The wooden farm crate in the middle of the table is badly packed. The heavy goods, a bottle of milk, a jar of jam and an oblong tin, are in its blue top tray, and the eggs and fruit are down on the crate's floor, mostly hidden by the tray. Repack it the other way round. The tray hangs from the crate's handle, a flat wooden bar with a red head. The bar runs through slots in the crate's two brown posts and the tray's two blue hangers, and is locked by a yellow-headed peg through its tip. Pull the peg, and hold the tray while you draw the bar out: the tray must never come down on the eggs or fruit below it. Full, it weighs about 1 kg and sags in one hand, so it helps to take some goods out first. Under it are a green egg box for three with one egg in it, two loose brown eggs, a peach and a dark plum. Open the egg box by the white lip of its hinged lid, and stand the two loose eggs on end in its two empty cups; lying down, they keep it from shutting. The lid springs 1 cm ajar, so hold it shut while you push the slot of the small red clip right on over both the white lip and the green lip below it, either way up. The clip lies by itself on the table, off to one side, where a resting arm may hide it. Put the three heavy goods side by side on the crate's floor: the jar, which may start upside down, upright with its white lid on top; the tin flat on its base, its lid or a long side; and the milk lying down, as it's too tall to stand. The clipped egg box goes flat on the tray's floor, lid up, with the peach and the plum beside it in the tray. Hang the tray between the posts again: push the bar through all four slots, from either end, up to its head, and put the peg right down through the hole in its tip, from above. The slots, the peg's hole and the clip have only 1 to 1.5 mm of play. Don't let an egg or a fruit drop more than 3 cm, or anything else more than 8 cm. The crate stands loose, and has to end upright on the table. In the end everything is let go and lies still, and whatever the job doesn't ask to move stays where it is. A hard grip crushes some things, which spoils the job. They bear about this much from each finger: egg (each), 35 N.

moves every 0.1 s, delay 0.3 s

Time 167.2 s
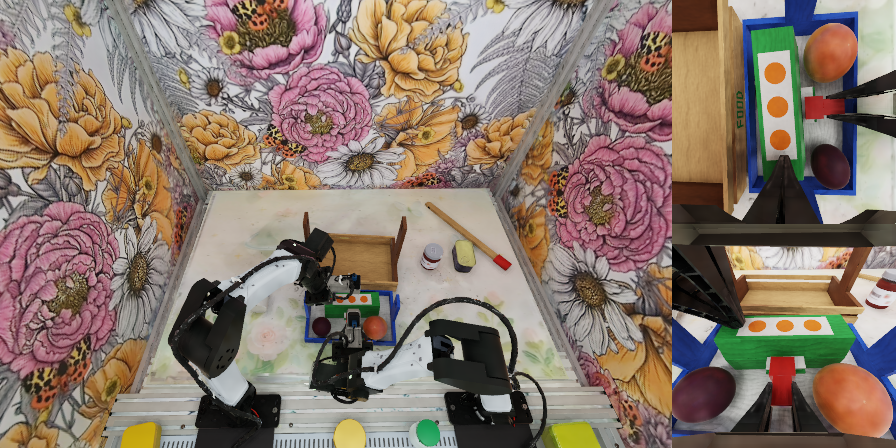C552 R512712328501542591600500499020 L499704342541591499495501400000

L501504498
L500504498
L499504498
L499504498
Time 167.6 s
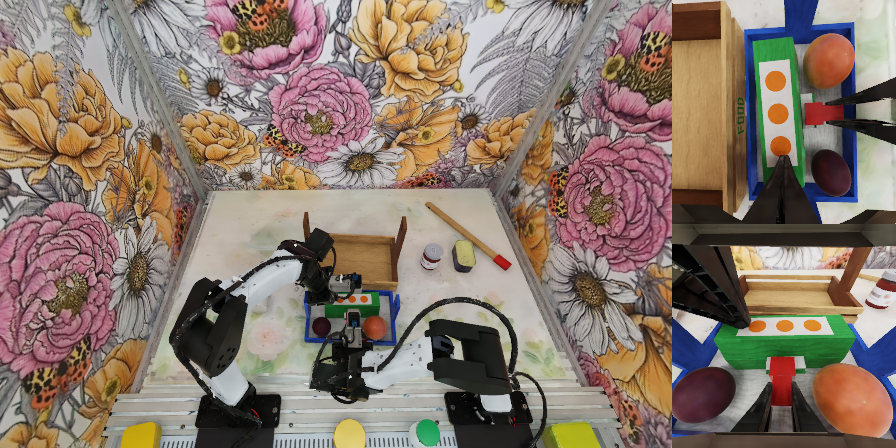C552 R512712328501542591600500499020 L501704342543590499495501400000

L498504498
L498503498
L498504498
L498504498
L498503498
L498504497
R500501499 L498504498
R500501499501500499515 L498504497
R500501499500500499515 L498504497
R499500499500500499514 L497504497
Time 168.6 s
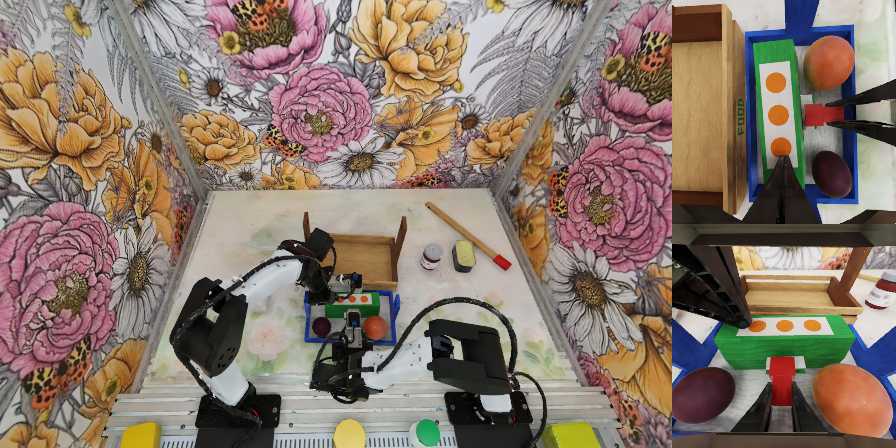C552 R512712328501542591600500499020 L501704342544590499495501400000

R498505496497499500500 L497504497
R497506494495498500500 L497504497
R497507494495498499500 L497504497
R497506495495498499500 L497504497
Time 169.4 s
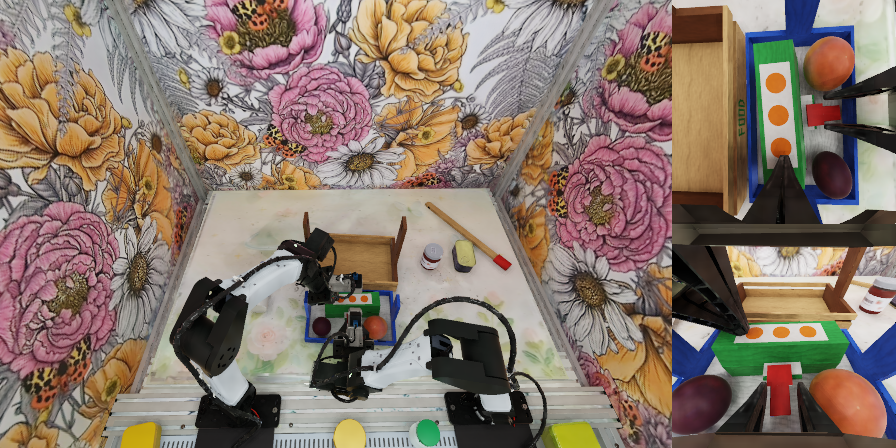C552 R513711329503538592600500497034 L502704342544590499495501400000

R508451497497500501540 L488447502499488503540
R519443507496501502527 L477448506499480504540
R527441515495501501507 L468451507498474505538
R537447523494501499500 L459456509498469506530
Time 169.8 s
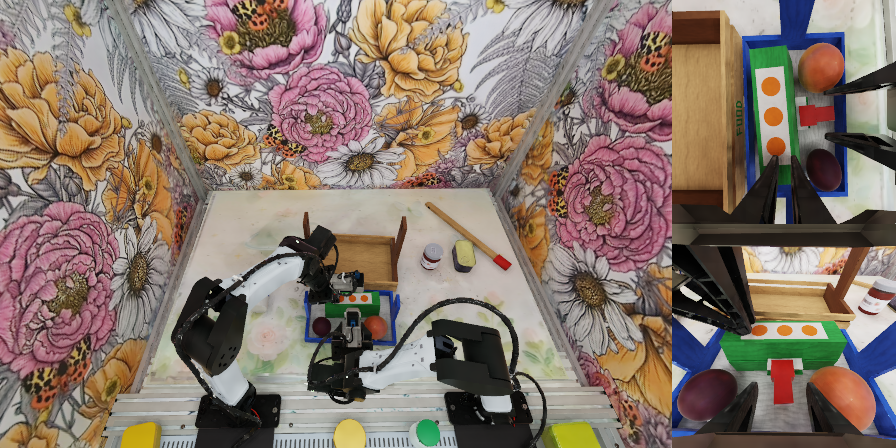C552 R512707327503542591600497498063 L502700341543590495496497400026

R543455527493501497500 L453460512498467506513
R550469527492500495500 L450464512499466506500
R553481526490498494500 L449466512499466506500
R557493526490497495500 L449469511500466506500
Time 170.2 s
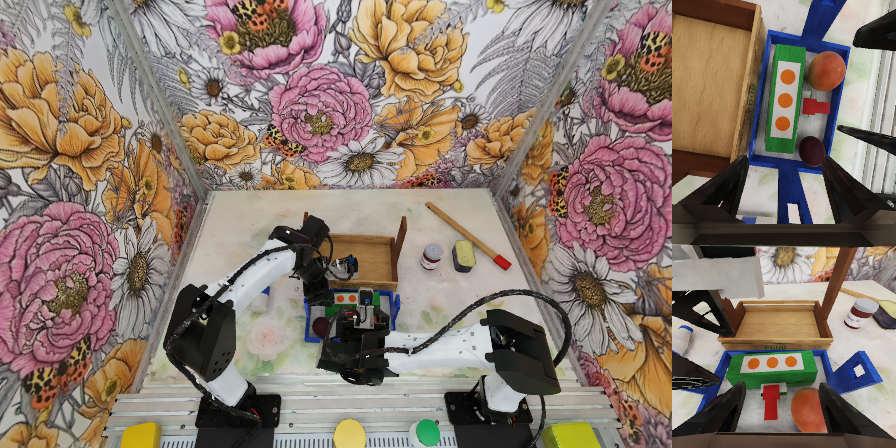C552 R519689332503546589600502495079 L496693343539592499518491402075

R556498528490497497500 L448471511500466507500
R554503529492496500500 L449477512500466507500
R550506530493495501500 L449483512500466508500
R547508530493494502500 L451489513500467508500
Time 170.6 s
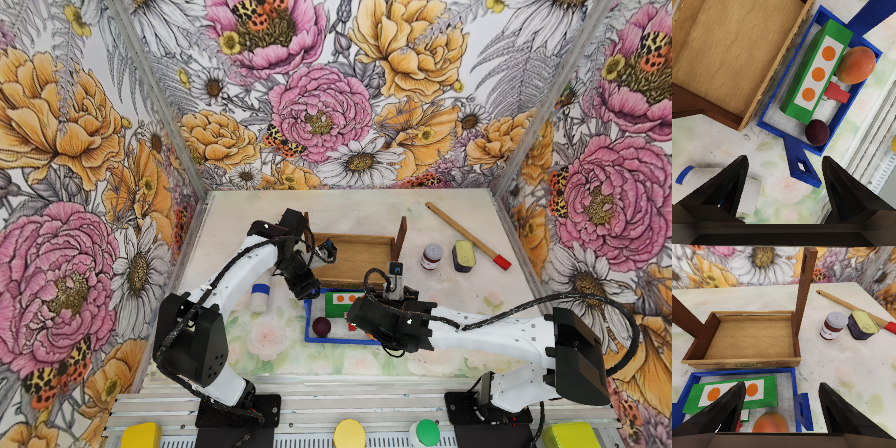C552 R535682341509552585600498491079 L484690346534594504546487412075

R544507531494493503500 L452495512500467508500
R542507532495492504500 L453502512499467509500
R542507533497491505500 L453509512498466510500
R541507533498490505500 L454512514498466510500
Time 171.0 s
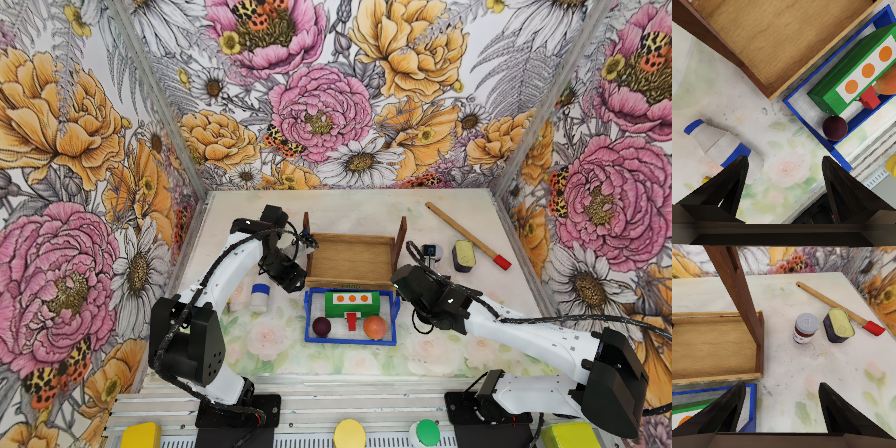C552 R560685352515562577599495485079 L470690350525596509575486435075

R540506535499490505500 L454513516498466510500
R538506536500489505500 L457511516499468510500
R538510538500489504500 L459508516500470510500
R534510537501489503500 L464504513500474509500
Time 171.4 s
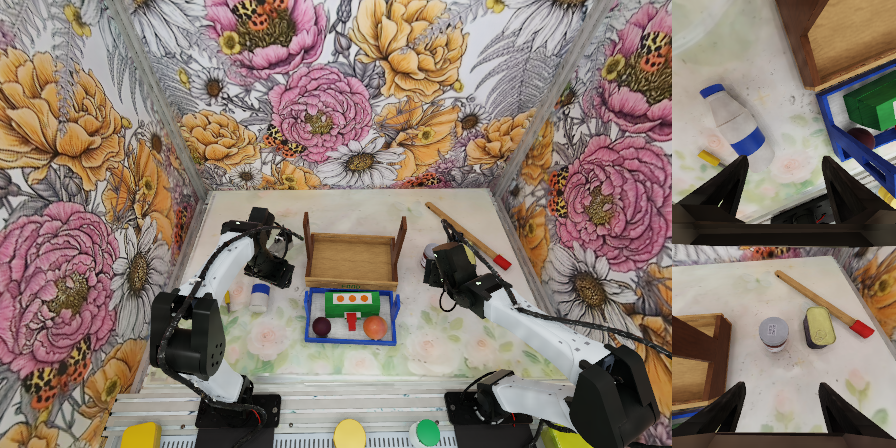C552 R580690362516570570598495482079 L458697353516598509592489463075

R529505538504489503500 L467501510501477509500
R521497538508489502500 L473496508501483508500
R517492537510490502500 L478492506502487507500
R510488532510492501500 L482489504502492506500
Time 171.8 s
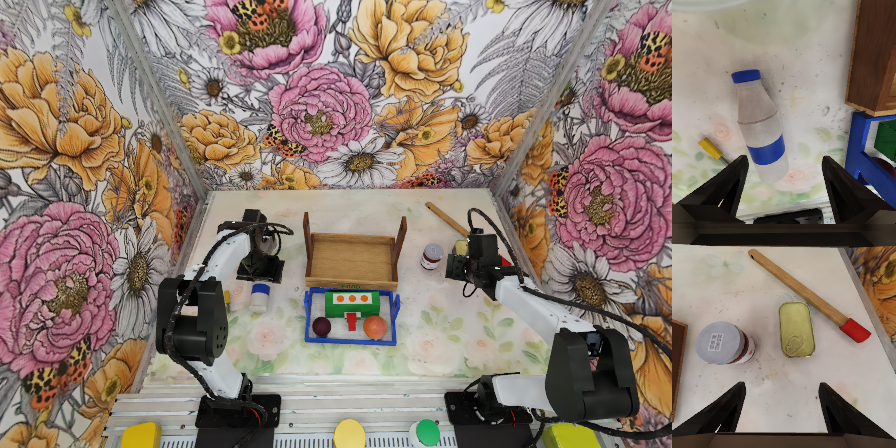C552 R597700368514578561598496482079 L450704357508599507599493489075

R506485527510493501500 L485486504503494505500
R501482523511494500500 L486485503503496505500
R499480519511495500500 L486484503503497505500
R498481517510496500500 L486484503503497505500
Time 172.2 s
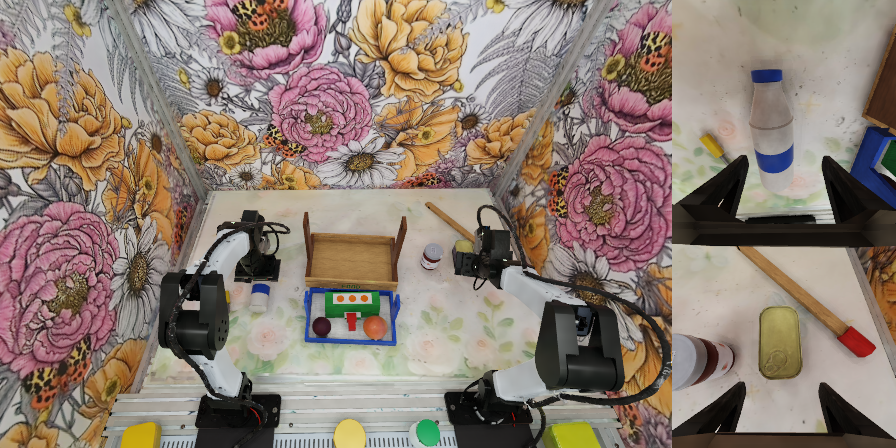C552 R605705373510580559599498485079 L447706358505600506600495499075

R498482516510496500500 L486484503503497505500
R499482516509497500500 L489484504504498504500
R499482516509497500500 L493486503503499503500
R500483514509498500500 L497489500
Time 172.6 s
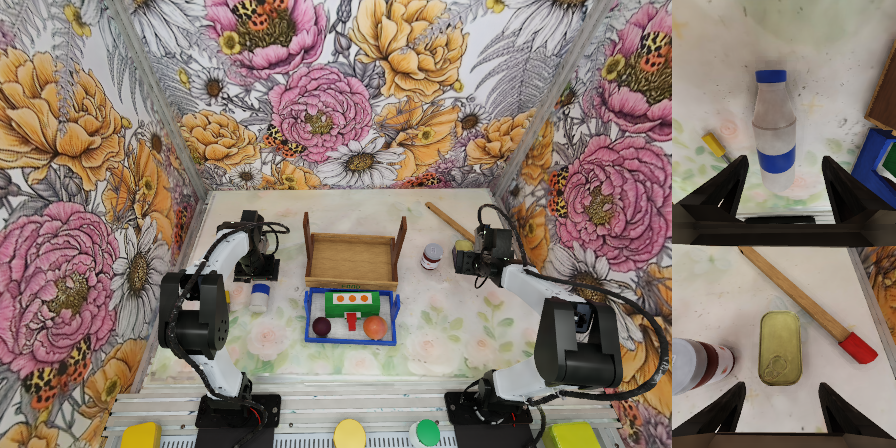C552 R605704375509580560599498487079 L446706358504600506600496500075

R500487511507498500500 L499492499
R500492506504499500500 L500495499
R500495503
R500496501
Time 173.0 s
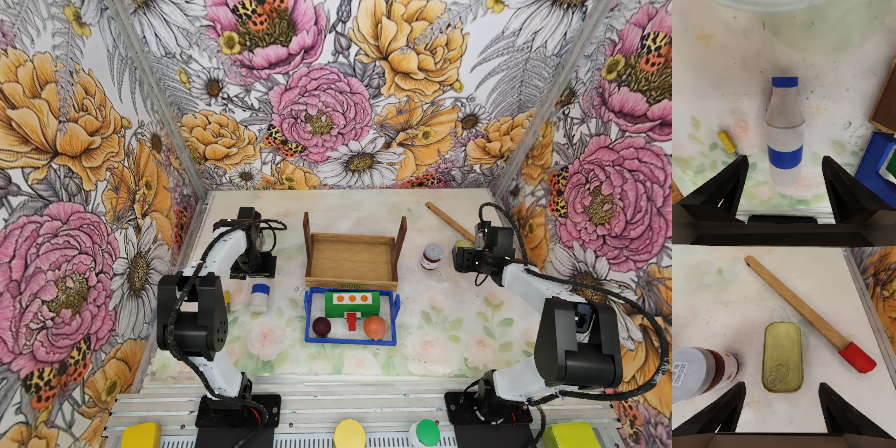C552 R605702377508577564599499489079 L444704359500600509600500502075

R500497500
hold
hold
hold
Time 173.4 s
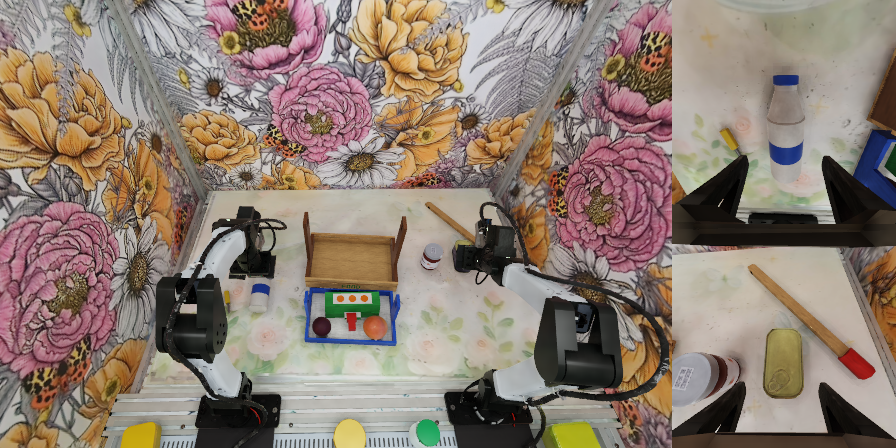C552 R605700379507575566600500490079 L443703359500600509600500502075

R501510504 L500507497
R502520509 L500514492501501499500
R502528513 L500521490
R502537513 L500527489
R502535510 L501527496
R502530509 L501527500
R501525506 L501526501
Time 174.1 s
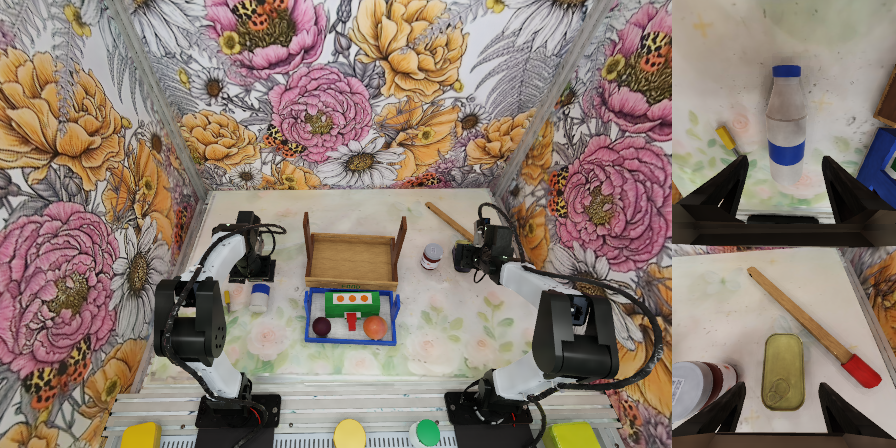C552 R605704382507574567600500490079 L443705356500600509600500502075

R501524504 L501526500
R501521501 L501526499
R501519499 L501525498497502499500
R500517496 L501522497497502499500
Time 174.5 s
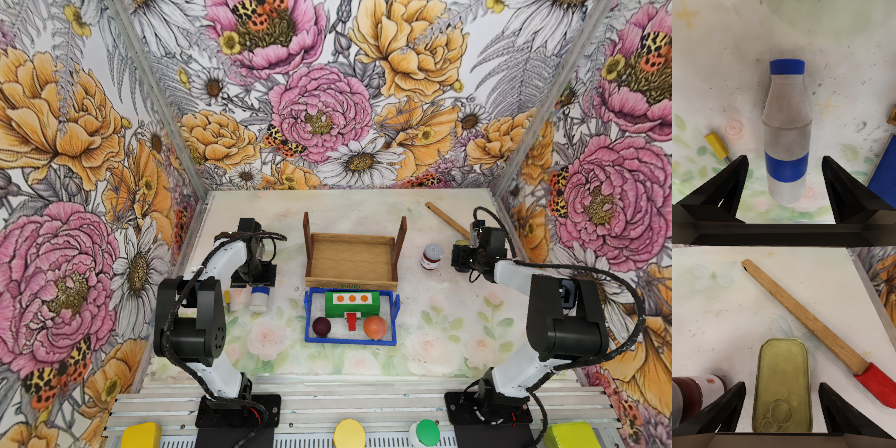C552 R605710386507573568600500490079 L443710356500599511600500503075

R500516495 L501520496497502499500
R500516494 L501517494497502499500
R500517493497501500500 L501516494496501499500
R500517493496501500500 L501515493496501499500
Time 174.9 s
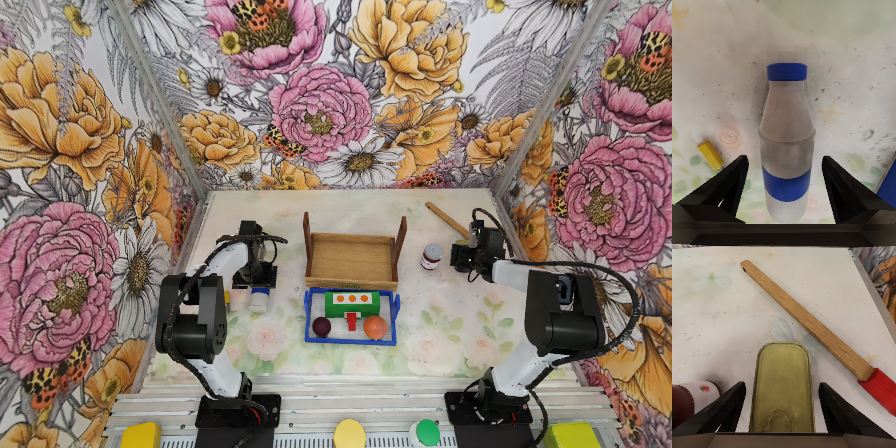C552 R606711388507572569600500490079 L443713357500599512600500502075

R500516492496501500500 L501515493496501499500
R500513493496500500500 L501515493496501499500
R500508495 L501513493496501499500
R500503498 L502508496
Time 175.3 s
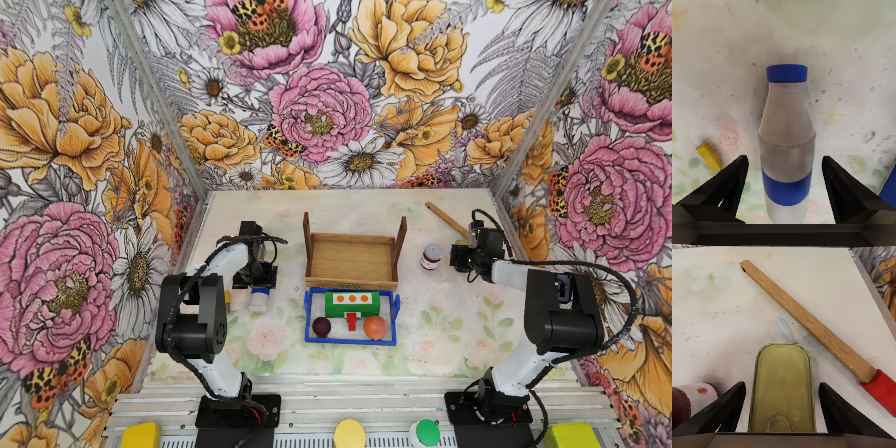C552 R606712388507573568600500490079 L443714357500599512600500502075

R500501498 L501502499
hold
hold
hold
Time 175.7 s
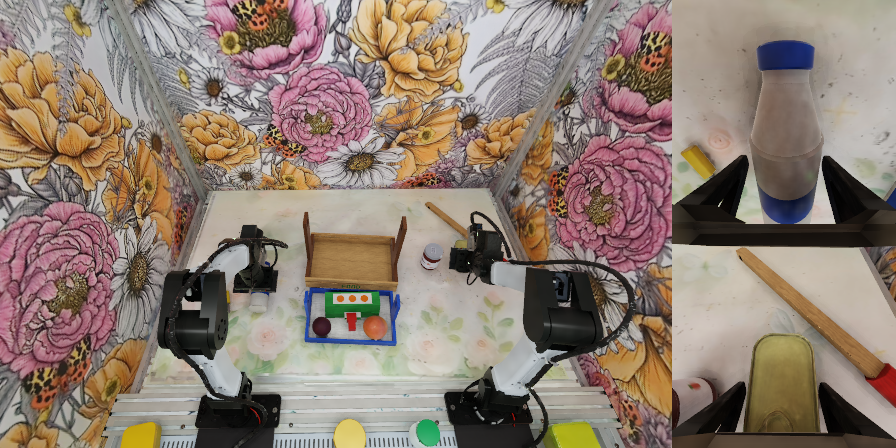C552 R605715386507574567600500490079 L443718356500600509600500501075

R500500500500500500491 L500500500500500500491
R500500500500500500491 L500500499500500500491
R500500500500500500482 L500500499500500500482
R500500500500500500482 L500500499500500500482
R500500500500500500482 L500500500500500500482
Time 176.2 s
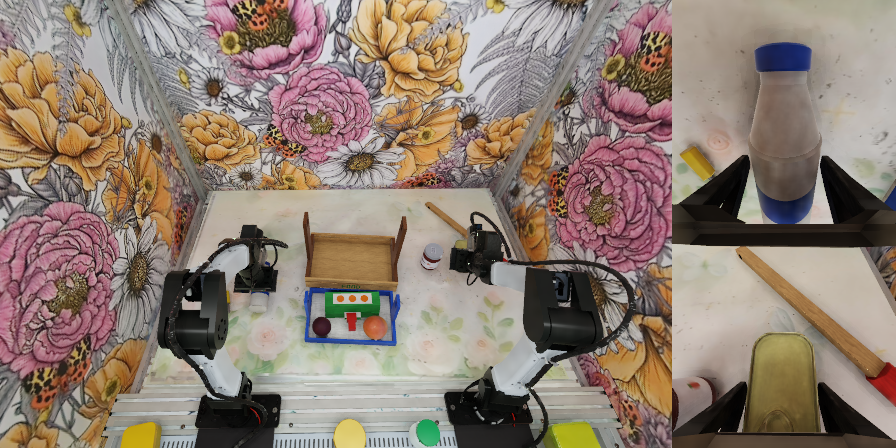C552 R605715386507574566600500490073 L443718356501600509600499501070

R500500500500500500483 L500500500500500501487
R500500500500500500491 L500500500500500501491
R500500500500500500491 L500500500500500501491
R500500500500500500491 L499500500500500501491
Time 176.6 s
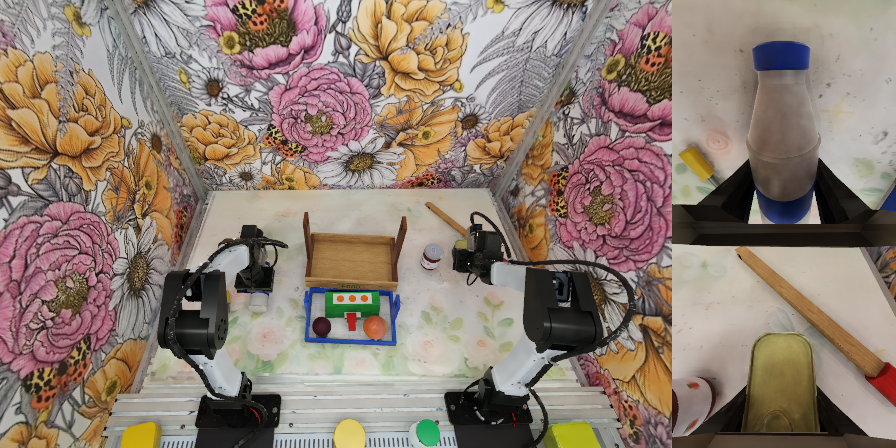C552 R606715386507574566600499490057 L443718356501600509600499501054

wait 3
R500481499 L499482500
R499463499 L499464500
R490447487500498500490 L501453501502503501490
R482432479503495500490 L504445505505506501490
R474422474506493500490 L507449504508510501490
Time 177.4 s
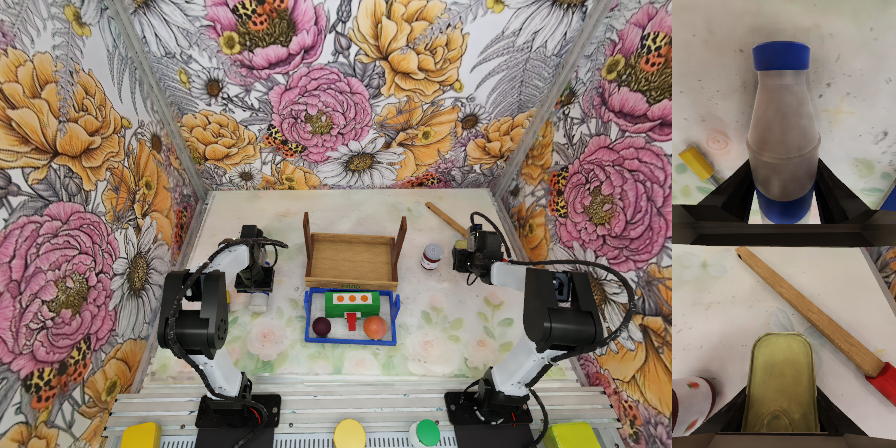C552 R605715385507575566600499490056 L443717355501600507600499501054

R468422471507492499490 L510456502508514501490
R460435467505491500490 L513464499508516501490
R455446466503491500490 L514467500508516502490
R447456468502491500490 L515468503510517502490
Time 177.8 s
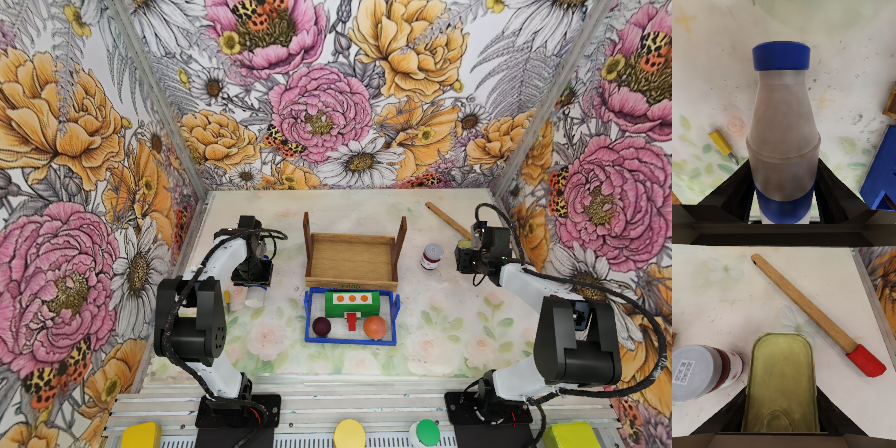C552 R601700376504576564600499494056 L444707355500600509600500496054

R442462470503493501490 L516468504511517502490
R439465474504494501490 L517469504511517502490
R440466477506497502490 L517471503511516502490
R443467486507500502490 L516473503510515501490
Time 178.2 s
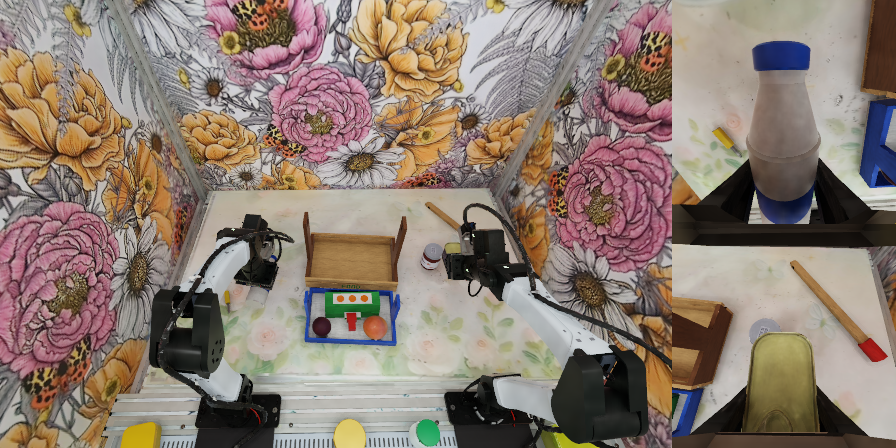C552 R584689364495577563600499509056 L448702352500599511598502480054

R445468494508503503490 L515474503510514501490
R447471504508506504490 L513477503509512501490
R447477512508509504490 L511478503509511501490
R451484518507511504490 L508480504508508500490
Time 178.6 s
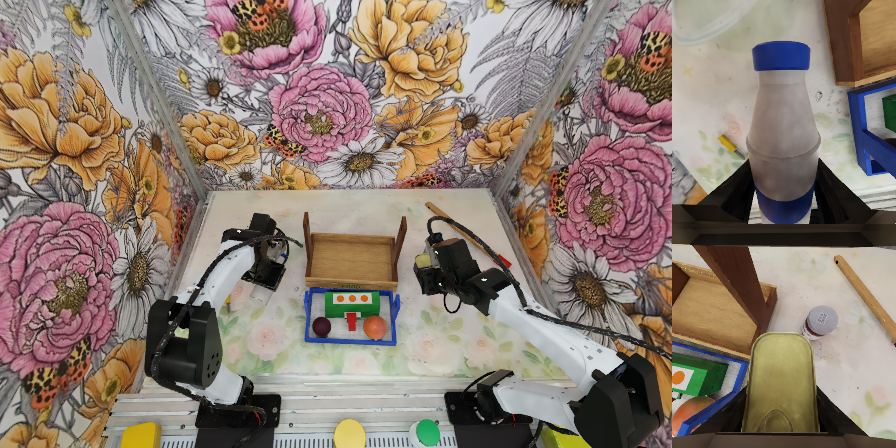C552 R562687353488579560598498522056 L453698352500599516594506465054

R454487522508513504490 L506482504508506500490
R461490528509516505490 L504484504507504499490
R465492532509518505490 L503485505507503499490
R474495538510518506490 L502485505506502499490
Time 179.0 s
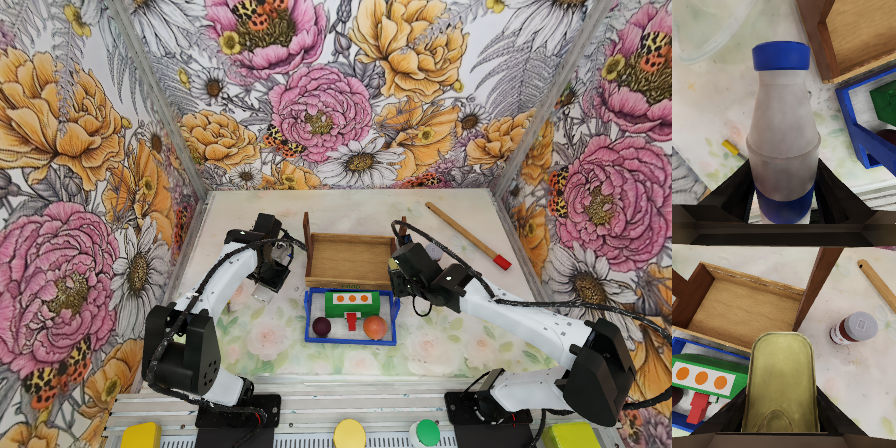C552 R544688353490580560598497522056 L456695351501598519590508456054

R480495542511517506490 L502486505506501499490
R489495543511515506490 L503486505506501499490
R492494544511513506490 L502487505505501499490
R495490542511511505490 L502490505504501499490
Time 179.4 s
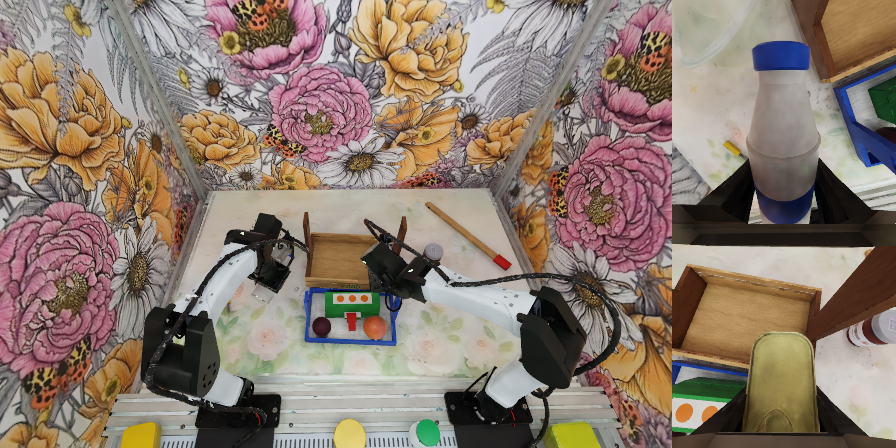C552 R534695359498580560599495510056 L456695351501598520589509455054

R496487539511509505490 L502494505503500499490
R495482531510507504490 L502495505
R495482525509506504490 L502495505
R496482520508505503490 L502495505
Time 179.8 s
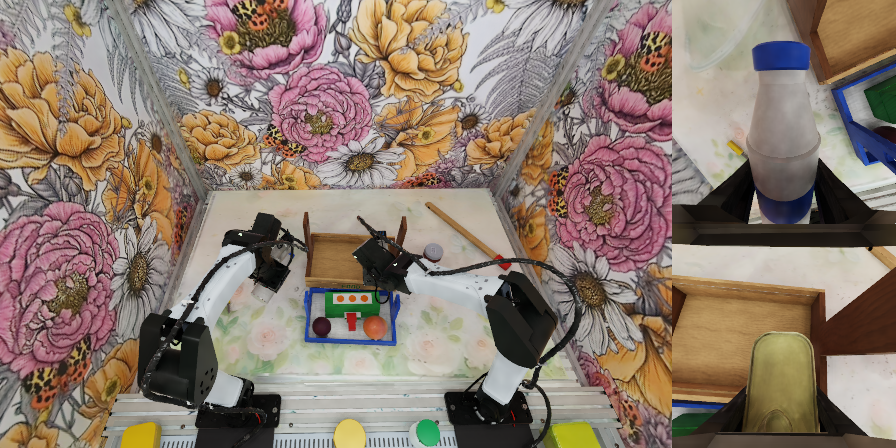C552 R533701366503580560600495502056 L457693351501597523588510454054

R497481516508504503490 L501496504
R497481515508504502490 L501498503
R497481514508504502490
R498481514508504502490
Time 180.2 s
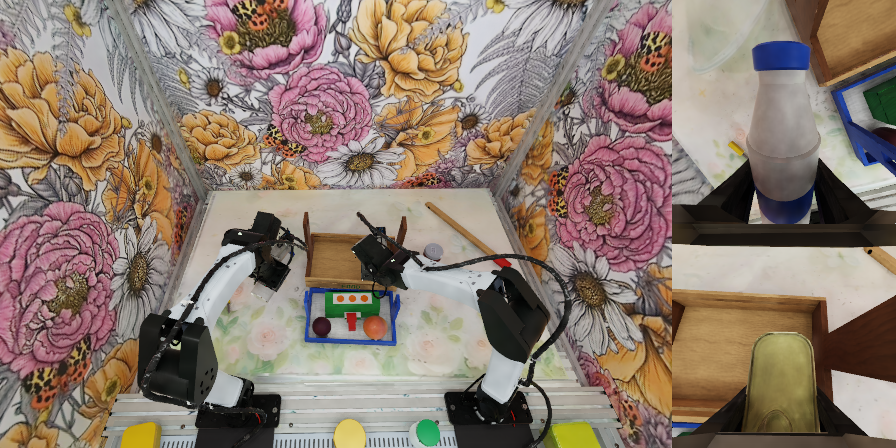C552 R532702370503579562600497499056 L457692352501597524588510454054

R498481514508504502490
R497482513507503502490
R498485510505502502490
R499491506503502502490
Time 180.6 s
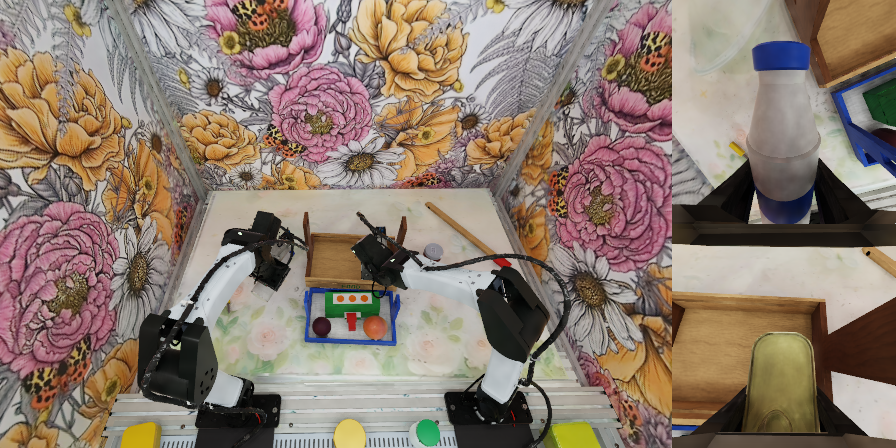C552 R532702371504578563600497498056 L457692352502597524588510454054

R501498502
hold
hold
hold
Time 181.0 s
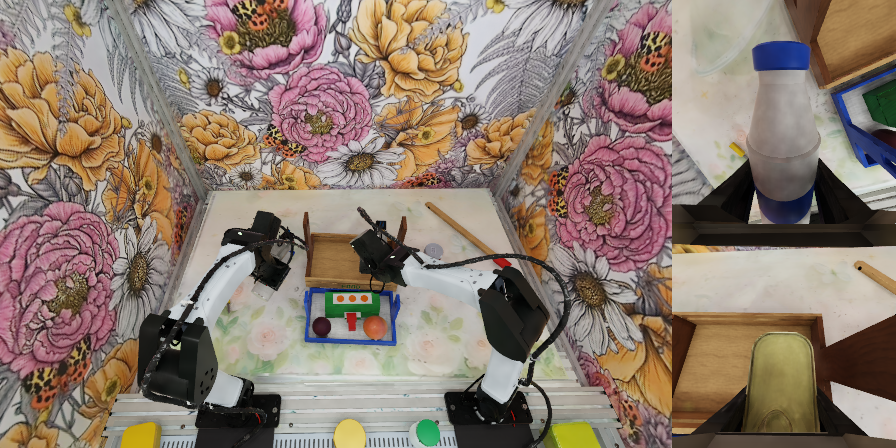C552 R531698374504574567600499495056 L457692353502597525588510454054

R500510499
R500519499
R500526499
R502534496
R503535495498499498490
R503531495
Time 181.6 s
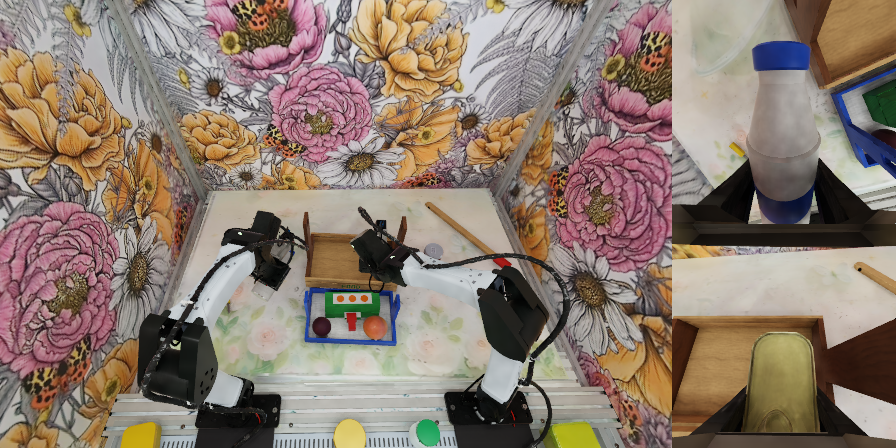C552 R530697375503573568600501495056 L457692353502597525588510454054

R502525497
R501522497
R502520497
R503520495
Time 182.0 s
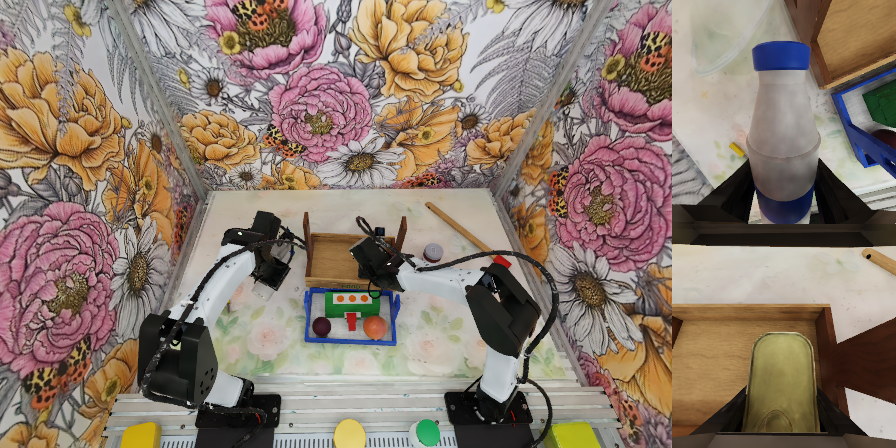C552 R531706375503574567600500495056 L457692353502597525588510454054

R504517494498499498490
R504515494498499498490
R504513494498499498490
R504513494498499498490
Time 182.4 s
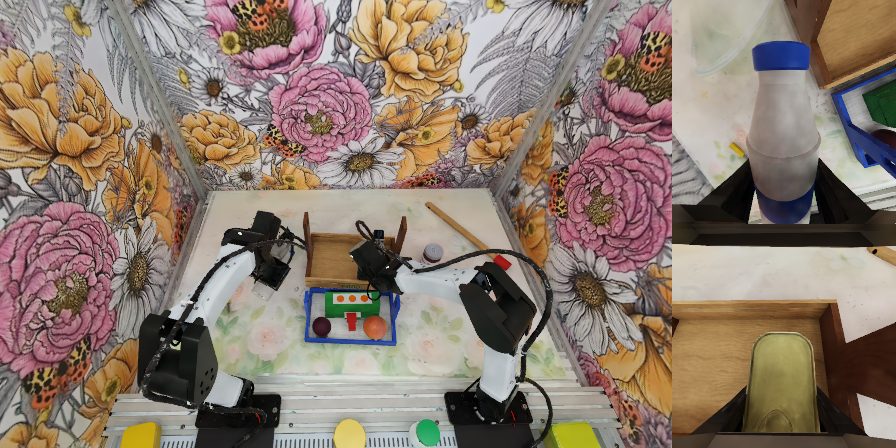C552 R530709376503573568600501495056 L457692353502597525588510454054

R505513493497499497490
R505514493497499497490
R505512494497499497490
R503508495
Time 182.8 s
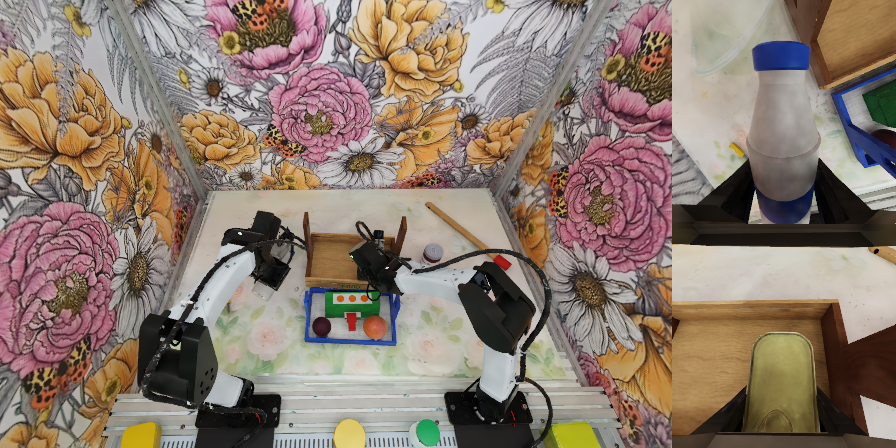C552 R530709376502573569600502495056 L457692353502597525588510454054

R500502498
hold
hold
hold
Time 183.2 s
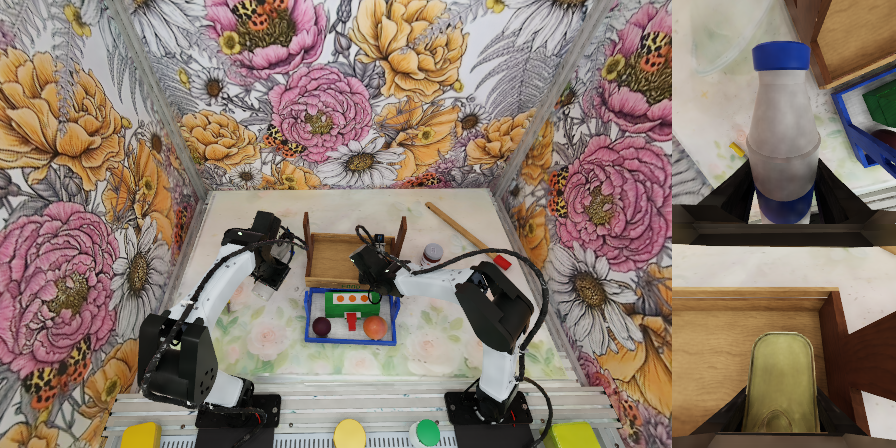C552 R531713374504574567600500495056 L457692353502597525588510454054

R499499499500499500514
R499500499500499500511
R499482495500499500508 L512496500503508501490
R500467489 L523491500506515502490
R503453480501499499511 L536488504507522503490
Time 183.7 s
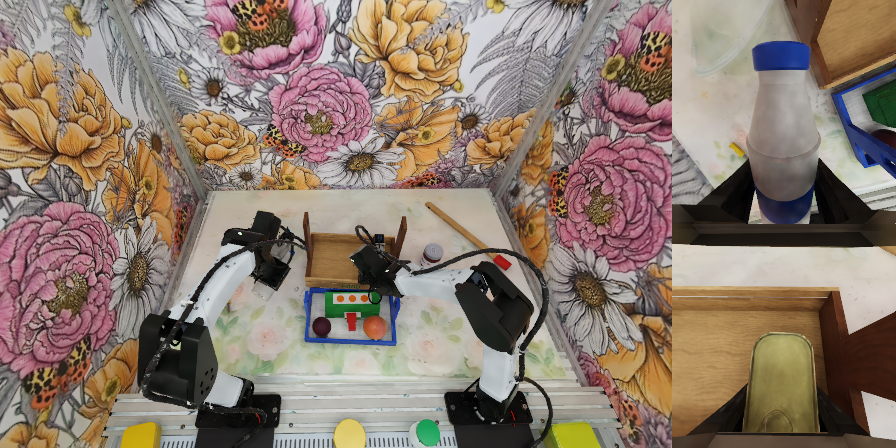C552 R531713374504574567600500495063 L457692353502597525588510454054

R503440474504498499511 L540485508508525503490
R509443468506497498506 L542486517507524504490
R517454466506498496500 L543491524505524506490
R529471467504498494500 L545501528502523507490
